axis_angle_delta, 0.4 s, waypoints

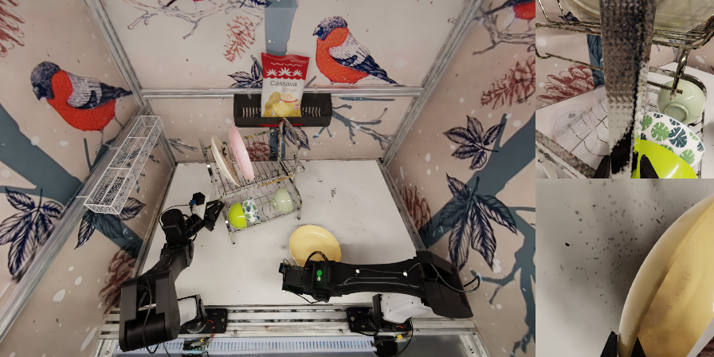R 135 -92 80, 49 -10 -86, 82 -27 50, 6. L 345 243 201, 77 -63 -10, -63 -77 2, 21. Camera -111 62 898, 64 0 -77, -1 -100 -1

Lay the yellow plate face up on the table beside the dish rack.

right position: 0.3 -1.5 0.1; rotation: -0.92 -0.38 -0.08 4.0; gripper: 0.0
left position: 0.0 0.0 0.3; rotation: 0.15 -0.99 0.03 1.4; gripper: 0.0
